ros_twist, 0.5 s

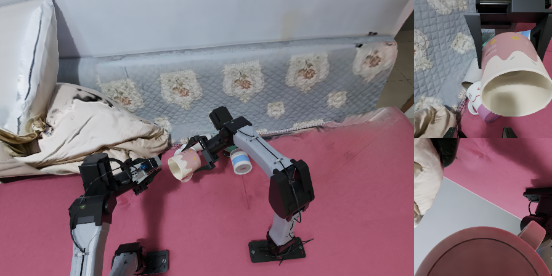R 287 37 259, -20 85 -49, -80 -43 -42, 83. L 238 144 332, 61 -66 -45, -79 -43 -44, 35. Camera -103 -8 952, 57 -3 -82, -9 -100 -3

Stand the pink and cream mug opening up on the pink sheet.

right_twist: {linear: {x: 0.001, y: 0.000, z: 0.001}, angular: {x: 0.00, y: 0.01, z: 0.00}}
right_gripper: {position: 0.042}
left_twist: {linear: {x: 0.000, y: 0.000, z: 0.000}, angular: {x: 0.00, y: 0.00, z: 0.00}}
left_gripper: {position: 0.034}
